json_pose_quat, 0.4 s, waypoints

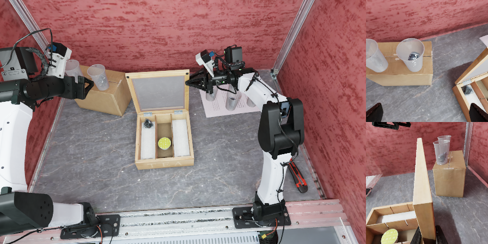R 449 -70 248, 5 99 -16, 99 -7 -12, 14. L 384 297 335, 75 -26 -60, -32 -95 2, 93. Camera -114 -22 821, 55 -2 -83, -5 -100 -1
{"right": {"position": [0.449, -0.070, 0.248], "rotation": [0.473, -0.583, -0.493, -0.440], "gripper": 0.014}, "left": {"position": [0.384, 0.297, 0.335], "rotation": [0.078, 0.884, -0.141, 0.438], "gripper": 0.093}}

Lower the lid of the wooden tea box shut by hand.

{"right": {"position": [0.385, -0.063, 0.246], "rotation": [0.376, -0.451, -0.601, -0.543]}, "left": {"position": [0.384, 0.296, 0.335], "rotation": [0.078, 0.884, -0.142, 0.438], "gripper": 0.094}}
